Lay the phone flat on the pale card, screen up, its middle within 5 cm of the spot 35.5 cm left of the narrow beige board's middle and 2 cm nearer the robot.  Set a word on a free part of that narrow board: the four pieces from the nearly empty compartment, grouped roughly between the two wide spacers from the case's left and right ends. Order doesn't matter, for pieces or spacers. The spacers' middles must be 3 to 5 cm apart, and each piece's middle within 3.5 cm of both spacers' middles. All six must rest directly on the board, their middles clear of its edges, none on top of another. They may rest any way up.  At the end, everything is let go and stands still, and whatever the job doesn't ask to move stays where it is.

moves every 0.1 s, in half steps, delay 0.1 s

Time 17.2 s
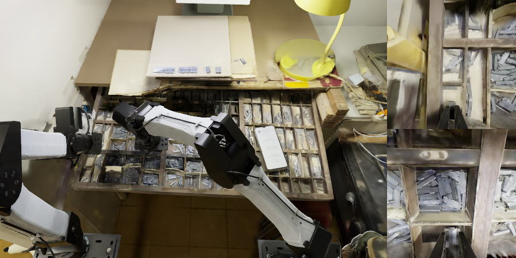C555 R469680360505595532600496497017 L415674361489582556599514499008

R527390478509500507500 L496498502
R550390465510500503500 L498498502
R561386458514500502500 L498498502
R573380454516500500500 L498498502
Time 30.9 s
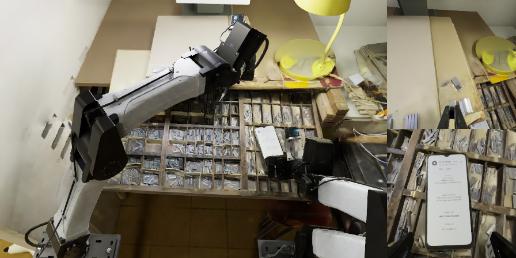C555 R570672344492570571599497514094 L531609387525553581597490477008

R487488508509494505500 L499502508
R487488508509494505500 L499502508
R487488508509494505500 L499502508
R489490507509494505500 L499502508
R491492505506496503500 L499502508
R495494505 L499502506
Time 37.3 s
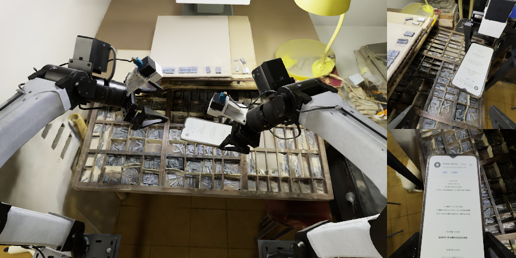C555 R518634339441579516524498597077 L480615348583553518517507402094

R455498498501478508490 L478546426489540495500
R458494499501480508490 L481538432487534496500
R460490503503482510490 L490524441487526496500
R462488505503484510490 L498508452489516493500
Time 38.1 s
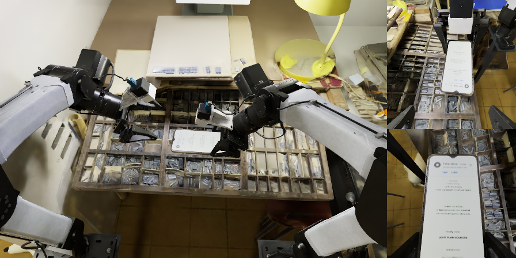C555 R512640338442581506511500599077 L476623342584554503499507400094

R466484502502486512490 L502494469487504494500
R470482502501488510490 L502494469487504494500
R474478501501490510490 L502494469487502494500
R478474501501492510490 L502492471487502494500
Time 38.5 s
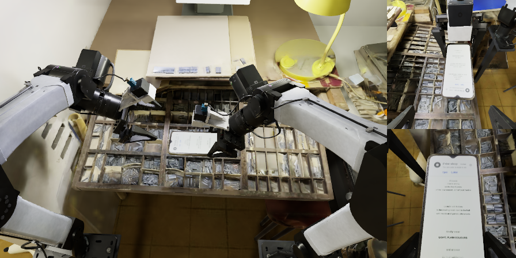C555 R510642339441581504507501600077 L476623342584554502498507400094

R480474503501494510490 L502492471487502494500
R480474501501494510490 L502492471487502494500
R480474501501494510490 L502492471487502494500
R480474501501494510490 L502492471487502494500
R482476500501494510490 L503494475489502493500
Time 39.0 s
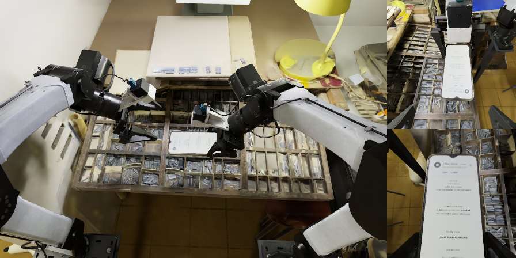C555 R510641339441581504507500600077 L476622341584554501498506400094

R482476500501494510490 L501496480491502495500
R484478500501496510490 L500498486
R486482500499496508490 L501500490
R488484500499496508490 L499500492
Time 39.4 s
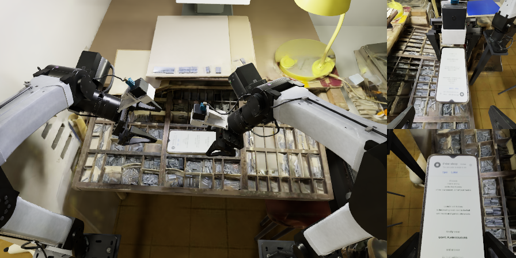C555 R509640339440580504506500600077 L476622339586552499497503400094

R488484500499496506490 L499500494
R488484500499496506490 L499500494
R490484499499496506490 L499502494
R490486497499496506490 L499502494
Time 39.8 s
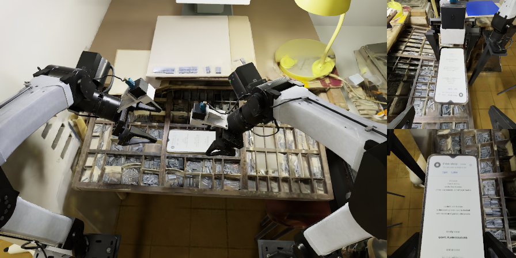C555 R509640339440580504506499600077 L476622339586552499497502400094

R490486497499496506490 L499502494
R490486497499498506490 L499502494
R490486497499498506490 L499502496
R490486497499498506490
R490486497499498506490
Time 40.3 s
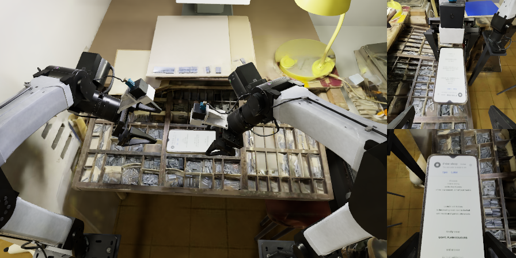C555 R509640339440580504506499600077 L476622339586551498497502400094

R490486497499498506490
R492488499
R494488501
R496492501
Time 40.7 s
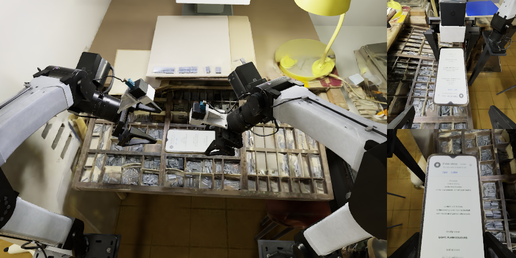C555 R508639339438579503505500600077 L476622338586551498497502400094

R498496500
hold
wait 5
L512520500
L524540501499500496500
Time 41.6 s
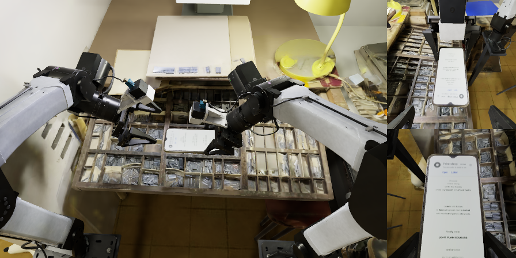C555 R507638339437578503505500600077 L476622338586551498497501400094

L538558501499502494500
L545556508501502494500
L542542515503502494500
L537536521503500494500
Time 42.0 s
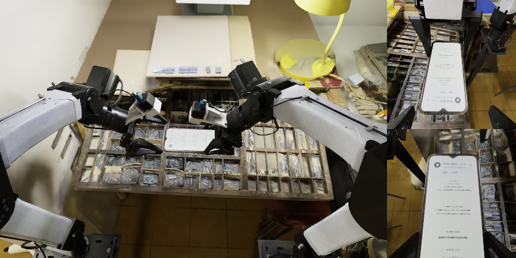C555 R507638339437578503505499600077 L480631336586550496496499400094

L533534520
L530532514
L528528513
L522522513
